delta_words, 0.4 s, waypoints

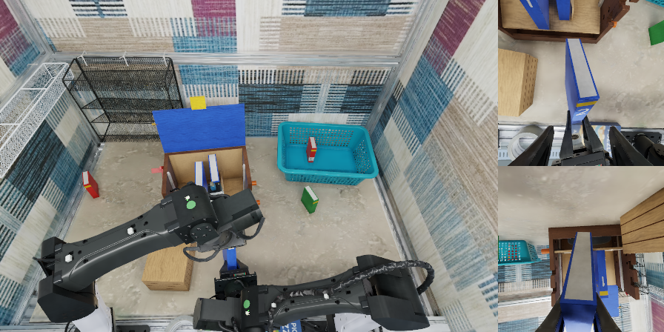R -46 741 266, -18 51 84, -98 -8 -17, 25. L -54 632 293, 10 93 34, 98 -15 12, 56. Camera 876, 0 78 63, 100 0 0

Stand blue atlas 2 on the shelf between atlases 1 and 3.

R right 11 up 9 away 3 tipaway 7 cw 3 tipright 12 close 25 L left 1 down 1 tipaway 0 close 1
